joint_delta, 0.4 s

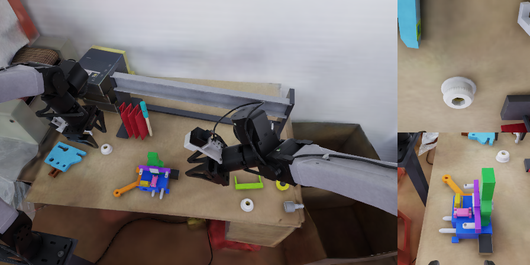R joints 49 104 65 -1 -39 -26, 227 26 133, -8 87 -49, 100 7 -4, 34. L joints -5 99 69 -57 16 -93, 312 332 63, 2 -27 -96, 100 -4 3, 54. Camera -49 -39 673, 57 10 -81, 17 -99 0

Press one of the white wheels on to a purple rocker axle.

R500500500500500500501 L501501498496495503500
